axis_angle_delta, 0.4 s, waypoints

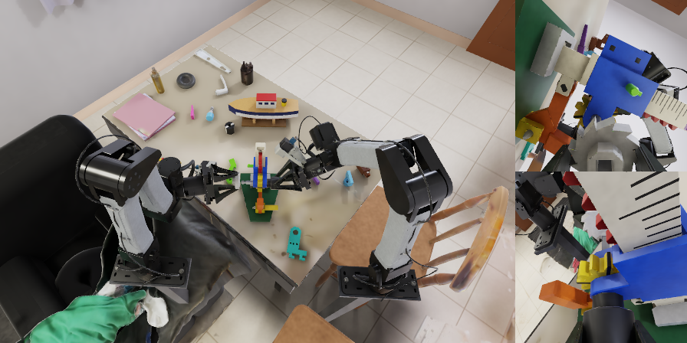R 251 -30 91, -24 88 -41, 89 3 -46, 36. L 245 96 97, 26 -96 -11, 43 2 90, 49. Camera -189 0 857, 53 3 -85, 5 -100 -1

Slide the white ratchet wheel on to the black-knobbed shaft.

right position: 0.0 0.0 0.0; rotation: -0.65 0.72 -0.25 0.1; gripper: 0.0
left position: -0.2 0.3 -0.8; rotation: -0.12 0.98 -0.15 3.1; gripper: 0.7
